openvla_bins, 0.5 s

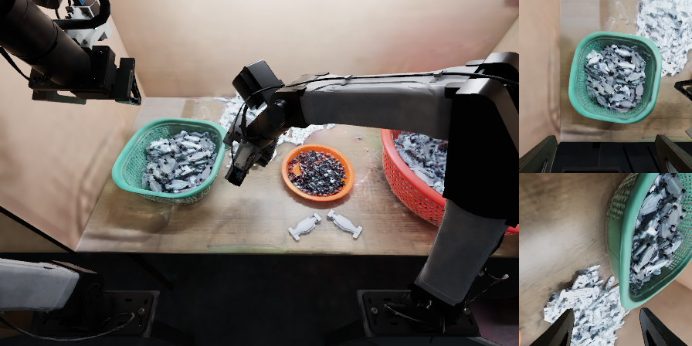R -49 -51 596, -48 28 83, -82 -49 -30, 62. L -254 -126 418, 0 18 98, 100 2 -1, 92. Camera 568, 0 -61 -79

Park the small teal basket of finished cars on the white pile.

122 131 135 130 126 126 170 128 128 128 128 128 128 255
